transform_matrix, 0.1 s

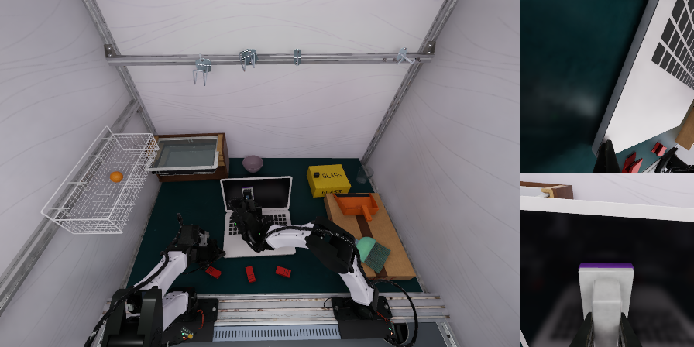R 382 100 143, 98 4 -20, 5 -100 5, 20. L 195 206 24, 29 -57 -77, 36 -68 64, 0. Camera -134 52 890, 66 0 -75, -1 -100 0
right matrix: 0.198 0.049 0.979 0.382 0.056 -0.998 0.039 0.100 0.979 0.047 -0.200 0.143; gripper: 0.020
left matrix: 0.888 0.359 0.286 0.195 0.459 -0.681 -0.571 0.206 -0.010 0.639 -0.769 0.024; gripper: 0.000

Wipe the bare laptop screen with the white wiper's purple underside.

right matrix: 0.154 0.047 0.987 0.387 -0.004 -0.999 0.048 0.071 0.988 -0.011 -0.154 0.172; gripper: 0.000
left matrix: 0.881 0.420 0.219 0.175 0.469 -0.708 -0.528 0.212 -0.066 0.567 -0.821 0.004
